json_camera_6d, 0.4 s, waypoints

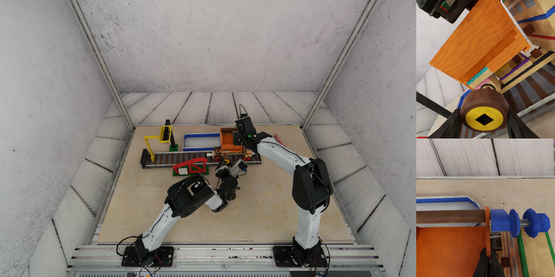R 168 -13 942, -1 -13 99, 100 -3 0, 4. L 88 117 925, -3 -75 66, 73 43 53, 51. Camera 880, -1 -66 -75
{"right": {"position": [0.168, -0.013, 0.942], "rotation": [-0.028, -0.991, -0.133, 1.000, -0.029, 0.003], "gripper": 0.004}, "left": {"position": [0.088, 0.117, 0.925], "rotation": [0.683, -0.497, -0.535, 0.729, 0.432, 0.531], "gripper": 0.051}}

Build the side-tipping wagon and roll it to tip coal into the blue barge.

{"right": {"position": [0.169, -0.016, 0.940], "rotation": [-0.023, -0.990, -0.141, 1.000, -0.023, -0.003], "gripper": 0.000}, "left": {"position": [0.086, 0.111, 0.937], "rotation": [0.698, -0.490, -0.522, 0.716, 0.450, 0.533], "gripper": 0.010}}
